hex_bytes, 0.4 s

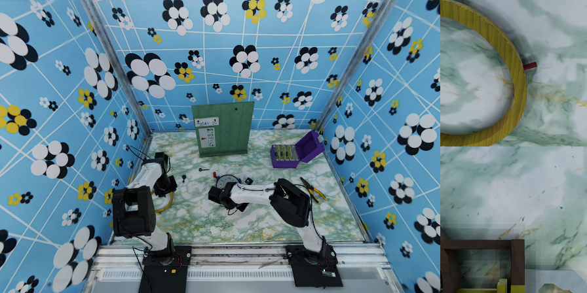R 100 868 378, 39 80 45, 76 0 -65, 15. L -269 829 388, -1 100 -2, 89 2 46, 38. Camera 893, -1 77 64, 100 2 0

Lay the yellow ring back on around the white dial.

7E58167FA7E87D481BFFF8695BF8238007EB8CAA7F
